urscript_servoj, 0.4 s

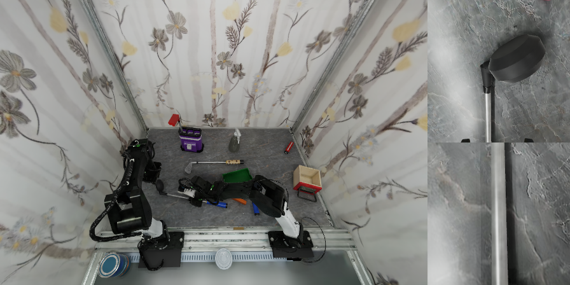R joints 65 126 81 -7 -10 -10, 200 192 18, 9 61 -79, 98 -18 -3, 11. L joints 12 88 73 -75 1 -68, 251 359 148, 0 -1 -100, 98 -20 0, 34. Camera -112 73 897, 63 -2 -78, -1 -100 1
servoj([1.1301, 2.1967, 1.4212, -0.1295, -0.1707, -0.1805]) # right
rq_move(227) # right
servoj([0.2057, 1.5298, 1.2749, -1.3085, 0.0259, -1.1811]) # left
rq_move(166) # left

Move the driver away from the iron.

servoj([1.1258, 2.2082, 1.4152, -0.0573, -0.1474, -0.1774]) # right
rq_move(255) # right
rq_move(164) # left
